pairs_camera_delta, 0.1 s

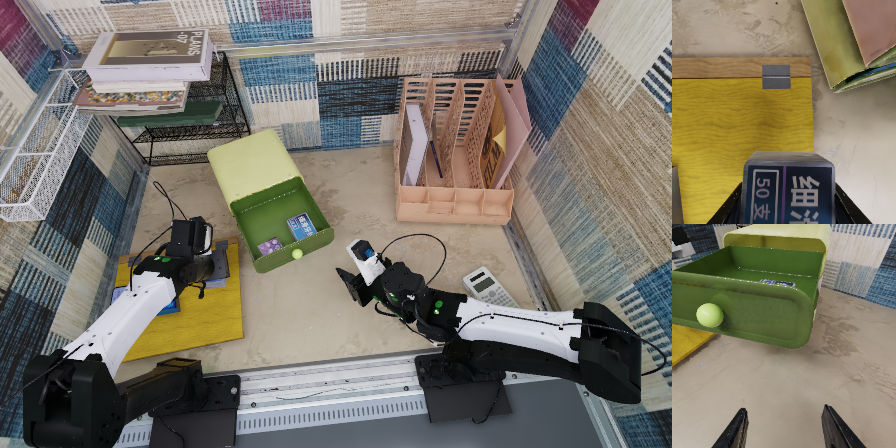R 30 92 810, -64 -39 66, 73 -59 36, 50. L -304 103 888, -2 6 100, 98 -18 3, 53. Camera 901, -2 -55 -84

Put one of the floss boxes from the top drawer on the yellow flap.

R: position x=+0 y=+0 z=+0 grip=+1 | L: position x=+5 y=+0 z=+10 rotation rx=+2.2 ry=+2.3 rz=+0.2 grip=-42
